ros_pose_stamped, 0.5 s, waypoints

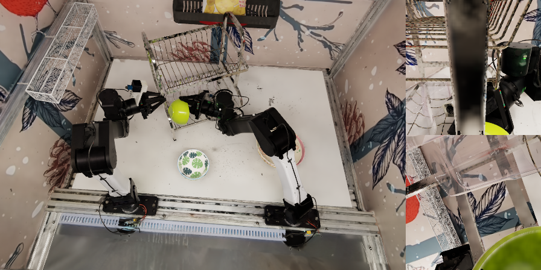R 409 148 139, 26 97 2, -39 13 -91, 10. L 358 215 215, 44 -90 0, -90 -44 1, 18. Camera -176 32 951, 47 2 -88, 7 -100 1
right_pose: {position: {x: 0.4093, y: 0.1481, z: 0.1388}, orientation: {x: -0.659, y: 0.234, z: 0.056, w: 0.713}}
right_gripper: {position: 0.0104}
left_pose: {position: {x: 0.3581, y: 0.2146, z: 0.2148}, orientation: {x: 0.602, y: -0.373, z: 0.596, w: 0.379}}
left_gripper: {position: 0.0181}

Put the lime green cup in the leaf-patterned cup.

right_pose: {position: {x: 0.4032, y: 0.1479, z: 0.1636}, orientation: {x: -0.662, y: 0.220, z: 0.048, w: 0.715}}
right_gripper: {position: 0.0000}
left_pose: {position: {x: 0.3585, y: 0.2151, z: 0.2149}, orientation: {x: 0.602, y: -0.375, z: 0.593, w: 0.381}}
left_gripper: {position: 0.0000}
